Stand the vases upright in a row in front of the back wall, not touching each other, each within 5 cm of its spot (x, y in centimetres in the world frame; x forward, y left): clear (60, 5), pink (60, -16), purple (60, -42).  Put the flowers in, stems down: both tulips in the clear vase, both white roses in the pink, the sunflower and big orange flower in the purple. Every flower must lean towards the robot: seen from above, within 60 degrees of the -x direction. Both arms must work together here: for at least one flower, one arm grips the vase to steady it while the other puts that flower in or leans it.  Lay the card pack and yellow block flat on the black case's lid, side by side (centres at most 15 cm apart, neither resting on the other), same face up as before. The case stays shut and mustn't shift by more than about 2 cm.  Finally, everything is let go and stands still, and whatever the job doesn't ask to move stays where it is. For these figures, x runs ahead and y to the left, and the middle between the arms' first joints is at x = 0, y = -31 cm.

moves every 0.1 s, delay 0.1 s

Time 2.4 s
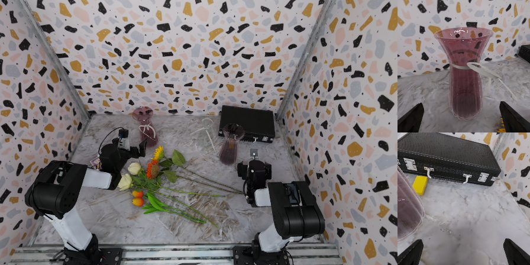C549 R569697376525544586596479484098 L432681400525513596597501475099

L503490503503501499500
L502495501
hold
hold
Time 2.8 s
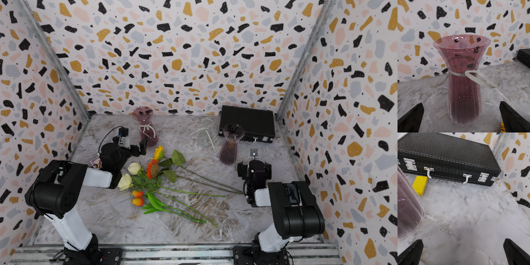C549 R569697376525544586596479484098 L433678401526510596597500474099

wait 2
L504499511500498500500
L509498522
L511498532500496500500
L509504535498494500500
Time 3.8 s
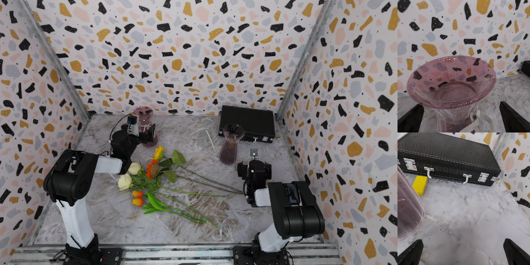C549 R569697376525544586596479484098 L440674418524504597597500476099

L499515520494497501500
L497515509494497502500
L496515501494498502500
L496514500495498502500
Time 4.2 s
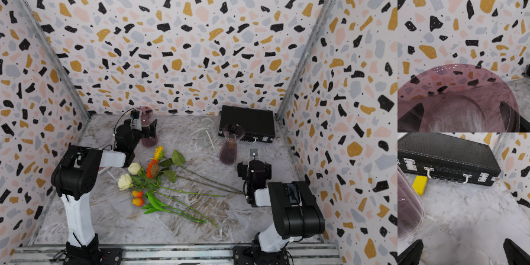C549 R569697376525544586596479484098 L441674424523505597597500477099

L496513500495498501500
L496512501496498501500
L497511501496498501460
L497508500497498501460
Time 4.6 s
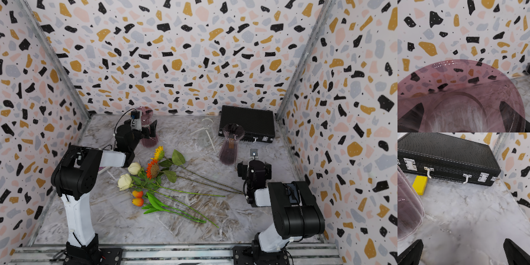C549 R569697376525544586596479484098 L440676424523507597597500477089

L498504500499499501460
L500504500499500501460
L501504500499501501460
L500503500499501501460
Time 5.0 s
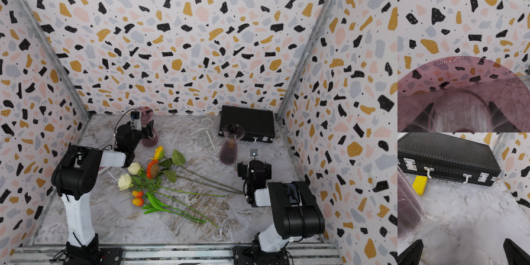C549 R569697376525544586596479484098 L440676424521508597598500479069

L500489499
L500476499
L500460499
L499444497
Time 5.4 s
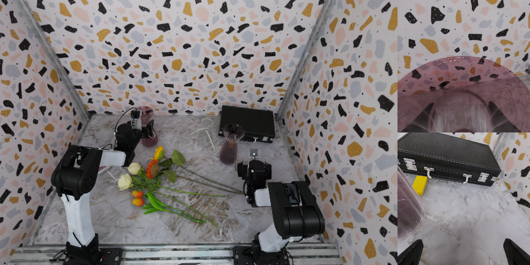C549 R569697376525544586596479484098 L440676425521511597598500479069

L504440504503501500490
L510435513507502499490
L517445522512503498490
L523454526516503497490
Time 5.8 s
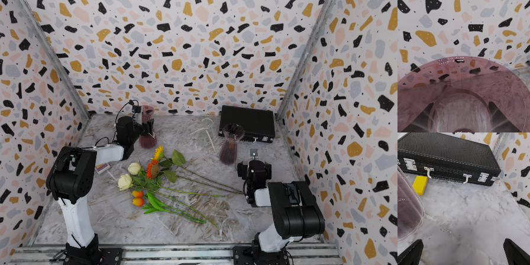C549 R569697376525544586596479484098 L440676426521524595598500479069

L523458526518503496490
L517466518518502496490
L510474511516501496490
L505474506514501496490
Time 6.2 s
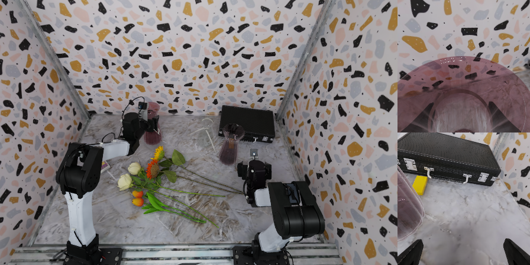C549 R569697376525544586596479484098 L446676432523521595597501476069

L503481505512501496490
L503486503511501497490
L502490503510500497490
L502490501508500497490
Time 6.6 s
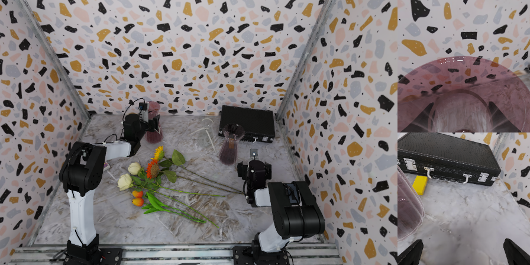C549 R569697376525544586596479484098 L446676433523516596597501476069

L502493500507500498490
L502496499506501498490
L502499499506501498490
L502502498505501498490
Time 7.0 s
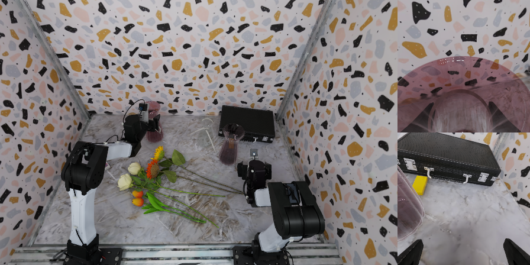C549 R569697376525544586596479484098 L446676434523513596597500476069

L501505497504500499490
L501506497
L501505497
L501505497
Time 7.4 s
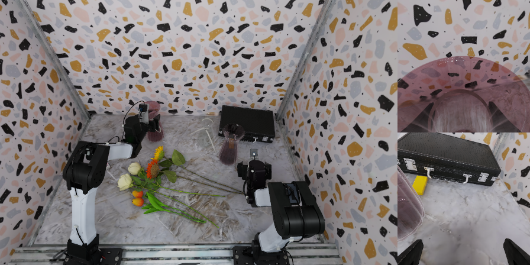C549 R569697376525544586596479484098 L446676434524510597597500476069

L502505496
L502505496
L501505496
L502505497
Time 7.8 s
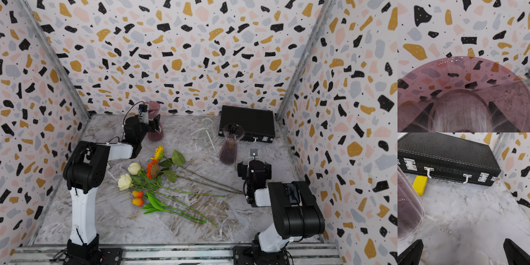C549 R569697376525544586596479484098 L446676434524509597597500476069

L502505498
L502505498
L502505499
L501505499
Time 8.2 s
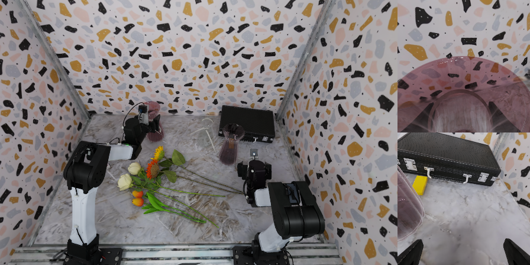C549 R569697376525544586596479484098 L446676434523507597597500476069

L501505499
L501504499
L501504499
L501504499
L501504499
L501504499
L501504499
L501504499
L501504499
L501504499
L501504499
L500504499
L500504499
L500504499
L500504500
L500504500498501500530
L500504500498501500530
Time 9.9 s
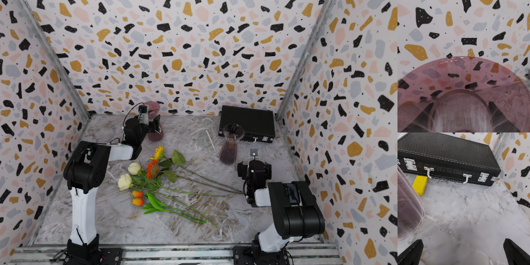C549 R569697376525544586596479484098 L446676434523507597597500477070

L501503500499501500526
L497487503504499499500
L496472506509499497500
L496472506508499498500
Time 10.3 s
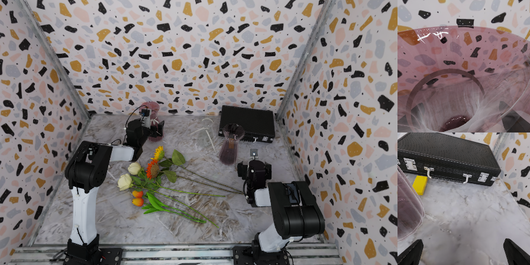C549 R569697376525544586596479484098 L448684432525517595597500475097

L493474491508499498500
L491475476508499498500
L491477475507499498500
L490473471507499498500
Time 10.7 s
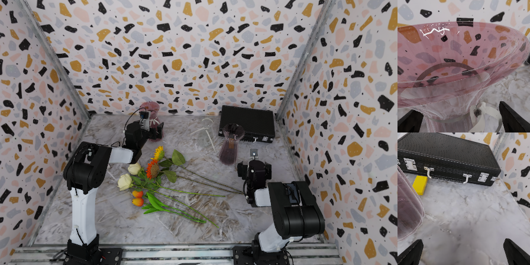C549 R569697376525544586596479484098 L447686428525517595597500475097

L490468469509499498500
L489472465508499498500
L503472467507502498500
L517473471507505498500
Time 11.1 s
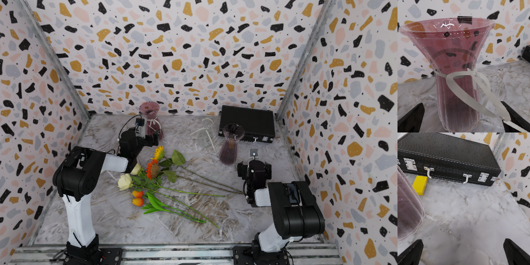C549 R569697376525544586596479484098 L444685417525516595597500475097

L524475473506506499500
L534476478506507499500
L538477485506507499500
L541478490506507499500
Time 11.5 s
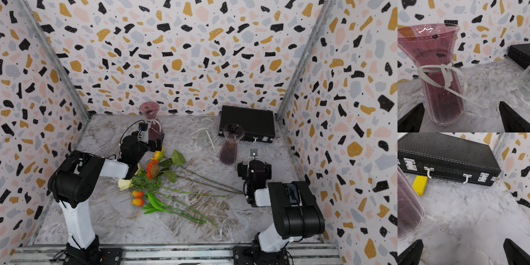C549 R569697376525544586596479484098 L452683409532515593595500467097

L530479494506504499500
L530479498506504499500
L532480502506504499500
L538483502505505499500
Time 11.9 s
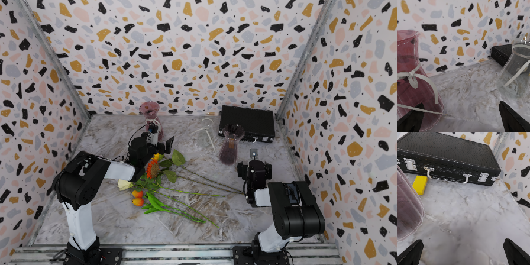C549 R569697376525544586596479484098 L465680405540513590591501459097

L532490501503504500500
L532500499501504501500
L532505498500504501500
L538506498500505501500
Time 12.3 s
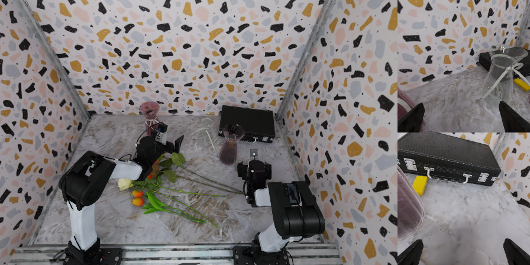C549 R569697376525544586596479484098 L477677405547509588588501452097

L531505498500505501500
L531505498500504501500
L529505499500504500500
L530506499500504500500
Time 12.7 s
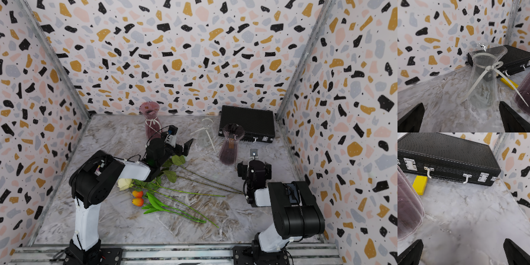C549 R569697376525544586596479484098 L488679403553510584584501446097

L527507498499503500500
L522505498499502500500
L516502503500501499500
L512501507500501499500
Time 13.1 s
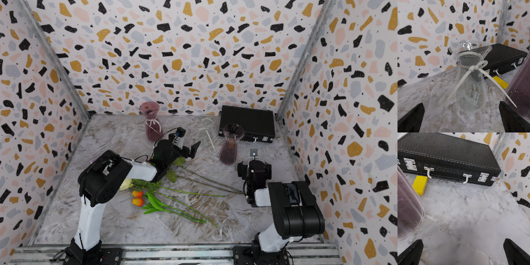C549 R569697376525544586596479484098 L496682401558511581581501442097

L510501509
L510501508500501499500
L510501506
L511501505
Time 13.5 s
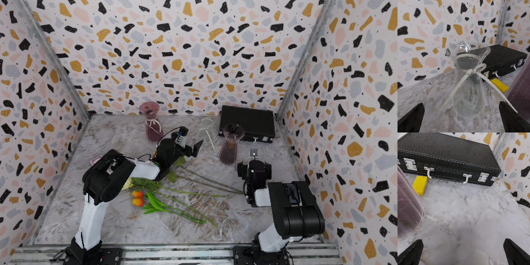C549 R569697376525544586596479484098 L499682403558510581581501441097

L512502504500502499500
L510501504
L506501503
L504500502
